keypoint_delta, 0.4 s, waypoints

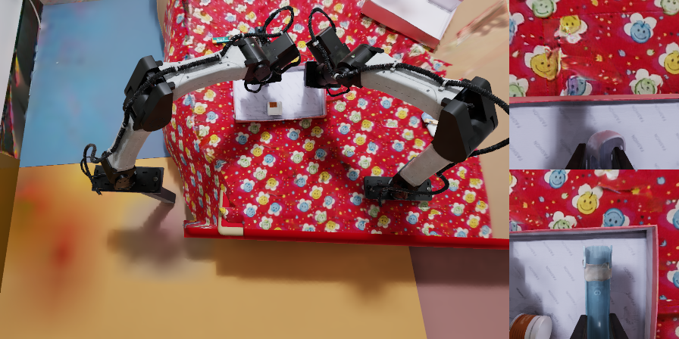R 163 806 459, -20 89 40, 98 19 6, 16. L 24 825 491, 8 87 48, 99 -11 3, 19. Camera 917, -1 98 22, 100 1 0

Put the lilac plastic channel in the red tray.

R500500500516503501484497499 L501530503457512485495504485
